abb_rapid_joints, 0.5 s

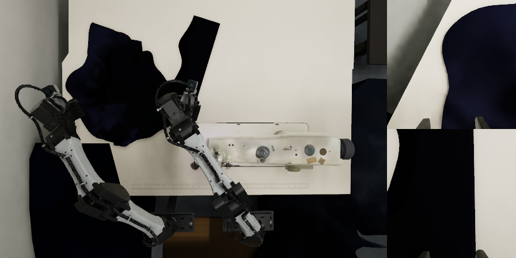R joints 33 138 117 -46 26 45, 502 78 69, 53 -17 -83, -29 -96 1, 37. L joints 39 143 122 -36 7 11, 487 535 58, 49 25 -83, 44 -90 -1, 36. Camera 406 78 993, -2 -2 -100, -1 -100 2
T_ROB_R: MoveAbsJ [33.0,137.8,116.6,-45.8,25.7,44.6], vmax, fine, tool0;
T_ROB_R: g_MoveTo 37.2;
T_ROB_L: MoveAbsJ [39.1,142.5,121.7,-36.2,6.9,10.7], vmax, fine, tool0;
T_ROB_L: g_MoveTo 36.1;

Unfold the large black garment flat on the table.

T_ROB_R: MoveAbsJ [33.4,138.8,116.7,-45.3,26.1,45.4], vmax, fine, tool0;
T_ROB_R: g_MoveTo 36.1;
T_ROB_L: g_MoveTo 35.9;
